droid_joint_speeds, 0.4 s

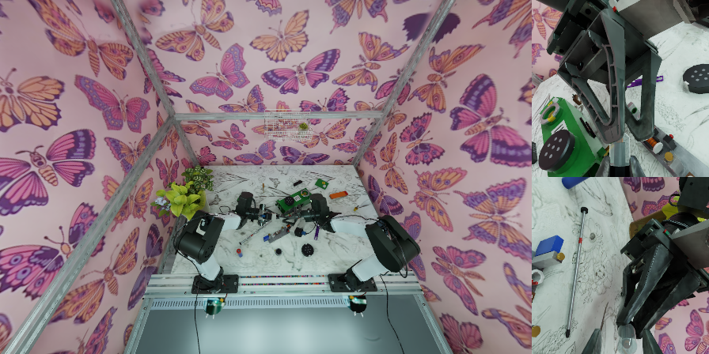R joints 28 90 37 20 -53 -97, 256 -12 135, 7 94 -33, 37 28 88, 31. L joints -24 97 39 25 62 60, 270 21 130, 1 -97 -26, -86 12 -49, 14. Camera -114 77 889, 65 0 -76, -1 -100 0

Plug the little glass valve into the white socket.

[0.00, 0.01, 0.01, -0.01, 0.01, -0.01, 0.67, 0.00, 0.00, 0.00, 0.00, 0.00, 0.00, 0.90]
